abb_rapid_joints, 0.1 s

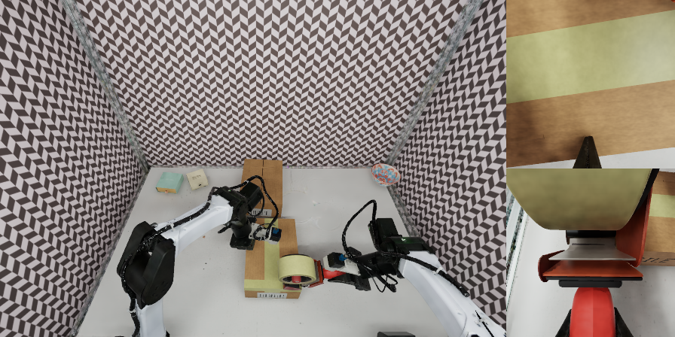R joints 1 67 45 -61 -45 -89, 186 -180 137, 6 70 -71, 100 1 9, 27. L joints -36 108 87 -63 12 63, 288 56 104, -4 -23 -97, -99 16 1, 0. Camera -91 28 856, 70 3 -72, 2 -100 -1
T_ROB_R: MoveAbsJ [1.1,67.0,44.9,-61.5,-45.0,-89.1], vmax, fine, tool0;
T_ROB_R: g_MoveTo 27.3;
T_ROB_L: MoveAbsJ [-36.0,108.2,87.3,-62.6,11.7,62.8], vmax, fine, tool0;
T_ROB_L: g_MoveTo 0.0;

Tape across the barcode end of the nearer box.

T_ROB_R: MoveAbsJ [-11.1,73.1,47.1,-79.7,-44.2,-110.4], vmax, fine, tool0;
T_ROB_R: g_MoveTo 0.0;
T_ROB_L: MoveAbsJ [-36.1,109.4,86.9,-62.7,11.0,62.4], vmax, fine, tool0;
T_ROB_L: g_MoveTo 0.6;
